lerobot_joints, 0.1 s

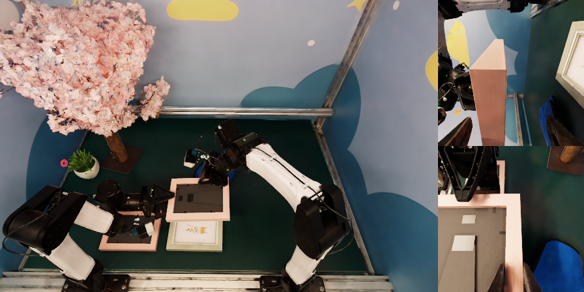R joints 32 97 85 -54 -34 -49, 283 -19 197, -1 65 -76, 100 -1 -2, 21. L joints -15 96 17 82 74 86, 220 78 157, 2 -100 0, -3 0 -100, 83. Camera -130 -75 868, 64 0 -77, 1 -100 0
{"right_j1.pos": 32.0, "right_j2.pos": 96.7, "right_j3.pos": 84.9, "right_j4.pos": -54.0, "right_j5.pos": -33.6, "right_j6.pos": -49.4, "right_grip.pos": 22, "left_j1.pos": -15.2, "left_j2.pos": 95.7, "left_j3.pos": 16.7, "left_j4.pos": 81.8, "left_j5.pos": 73.7, "left_j6.pos": 85.9, "left_grip.pos": 89}

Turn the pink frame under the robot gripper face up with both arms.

{"right_j1.pos": 32.0, "right_j2.pos": 95.9, "right_j3.pos": 84.7, "right_j4.pos": -54.0, "right_j5.pos": -34.0, "right_j6.pos": -49.6, "right_grip.pos": 0, "left_j1.pos": -17.8, "left_j2.pos": 92.7, "left_j3.pos": 18.2, "left_j4.pos": 77.2, "left_j5.pos": 71.5, "left_j6.pos": 87.0, "left_grip.pos": 90}
